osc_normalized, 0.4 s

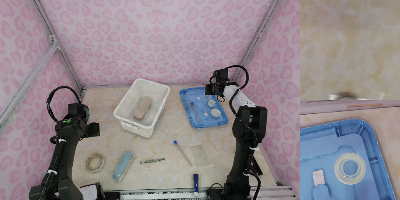R 575 -348 124, 62 -7 -78, -11 -99 1, 59. L 280 359 163, 39 7 -92, 14 -99 -2, 73. Camera -112 52 885, 63 0 -77, -2 -100 -2

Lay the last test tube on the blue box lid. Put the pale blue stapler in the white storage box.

[-0.324, 0.160, 0.033, -0.017, 0.063, 0.103, -0.26, -0.253, -0.257, 0.032, 0.005, 0.042, -0.236, -0.52]
